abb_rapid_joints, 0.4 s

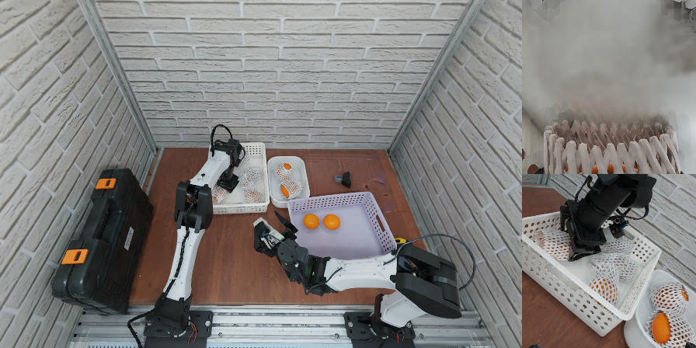R joints 70 90 38 37 43 -18, 252 38 176, 89 42 -18, 46 -76 46, 80. L joints -14 146 133 -74 -16 13, 498 227 34, 11 25 -96, -43 -86 -27, 71. Camera -130 58 897, 63 0 -78, 1 -100 0
T_ROB_R: MoveAbsJ [69.8,90.4,38.4,37.4,43.2,-17.8], vmax, fine, tool0;
T_ROB_R: g_MoveTo 80.1;
T_ROB_L: MoveAbsJ [-14.1,145.8,133.2,-74.4,-15.8,13.1], vmax, fine, tool0;
T_ROB_L: g_MoveTo 70.6;

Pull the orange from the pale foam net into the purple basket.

T_ROB_R: g_MoveTo 80.4;
T_ROB_L: MoveAbsJ [-15.3,139.8,136.9,-81.1,-15.1,9.4], vmax, fine, tool0;
T_ROB_L: g_MoveTo 60.0;
